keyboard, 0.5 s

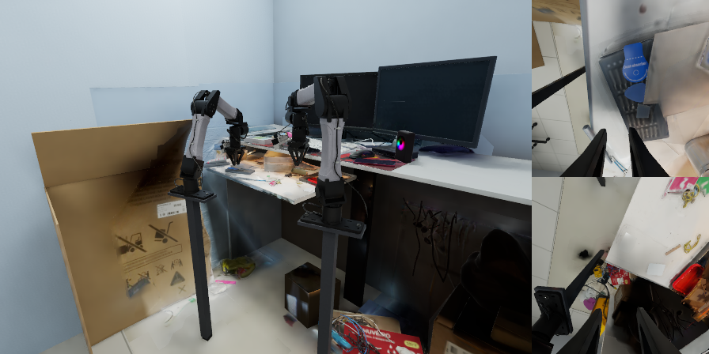R 127 292 1103, -2 100 1, 40 0 92, 42. L -171 387 1456, -2 100 -3, 68 3 73, 27. Camera 450, -1 31 95, 100 2 0

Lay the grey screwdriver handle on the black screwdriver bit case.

L> d35 f5 s64 q5 x1
